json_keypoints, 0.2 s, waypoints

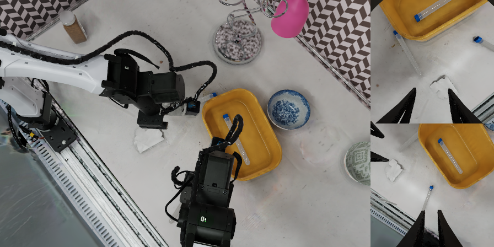R 216 -126 159, 23 22 -95, 60 -80 -4, 25. L 253 72 95, 18 -23 -96, -74 -67 2, 60. Camera 148 -133 900, 16 19 -97, 76 -65 0
{"right": {"points": [188.0, -152.3, 272.9, 202.6, -108.3, 160.0, 229.1, -144.1, 158.3]}, "left": {"points": [231.4, 99.9, 209.8, 223.6, 45.5, 95.9, 282.4, 99.3, 94.1]}}

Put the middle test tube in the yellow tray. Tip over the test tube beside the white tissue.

{"right": {"points": [152.8, -152.3, 266.4, 172.9, -115.7, 151.7, 194.1, -155.3, 151.6]}, "left": {"points": [249.9, 98.4, 213.9, 252.9, 45.5, 99.0, 301.0, 109.4, 98.7]}}
